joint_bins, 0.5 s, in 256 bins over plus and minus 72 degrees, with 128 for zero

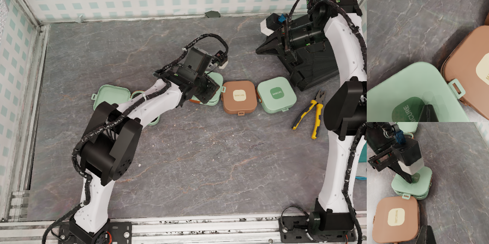R joints -1 137 134 -83 -56 -87, 477 -176 163, 5 82 -57, 100 -6 1, 0. L joints -36 125 91 -19 8 10, 433 -36 49, 41 -45 -79, -75 -67 -1, 0. Camera -20 47 880, 37 1 -93, -3 -100 -2

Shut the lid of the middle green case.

128 128 128 128 128 128 0 130 127 125 130 129 129 0
